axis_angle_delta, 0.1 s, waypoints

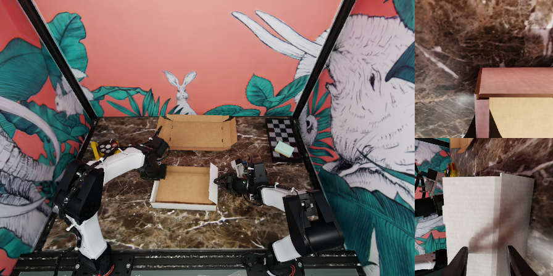R 286 -115 74, 32 81 -49, 0 -52 -86, 43. L 337 155 32, 17 1 -99, -6 -100 -2, 8. Camera -126 -58 870, 64 -1 -77, -1 -100 0

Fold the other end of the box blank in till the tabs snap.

right position: -0.3 -0.2 -1.1; rotation: -0.92 0.33 -0.19 5.6; gripper: 5.0
left position: -0.1 0.0 -0.1; rotation: 0.97 0.16 0.21 0.6; gripper: 0.0
